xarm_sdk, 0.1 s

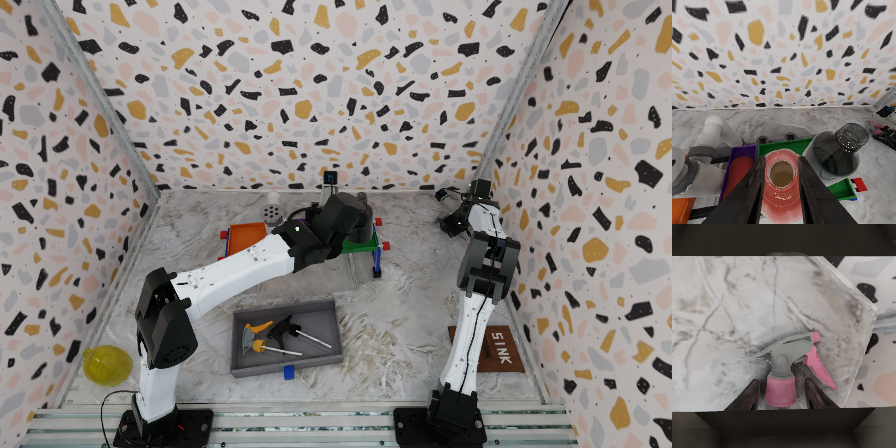R 589 -462 21, 53 7 -85, 51 -82 24, 49. L 420 -57 289, 92 -1 -38, -2 -100 -2, 31. Camera -128 -58 873, 64 -2 -77, -1 -100 1
right.set_servo_cartesian([588.6, -462.1, 20.6, 163.9, -28.1, 39.6])
right.set_gripper_position(457)
left.set_servo_cartesian([420.3, -57.3, 288.6, -177.4, -67.5, -3.7])
left.set_gripper_position(290)

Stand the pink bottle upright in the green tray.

right.set_servo_cartesian([587.6, -462.9, 18.6, 163.9, -27.9, 39.9])
right.set_gripper_position(459)
left.set_servo_cartesian([432.6, -53.8, 296.3, -177.6, -68.9, -2.5])
left.set_gripper_position(133)
